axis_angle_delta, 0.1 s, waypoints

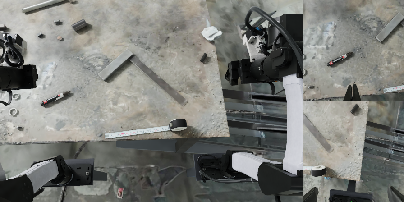R 251 -300 283, 33 7 -94, 9 -99 -4, 92. L 280 329 257, 45 -11 -88, -3 -99 11, 0. Camera -35 -13 881, 34 -2 -94, -4 -100 1

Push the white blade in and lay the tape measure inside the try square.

right position: -1.2 2.3 -2.7; rotation: 0.26 0.94 -0.20 2.7
left position: 0.2 -2.1 -2.3; rotation: -0.89 -0.28 -0.37 6.9
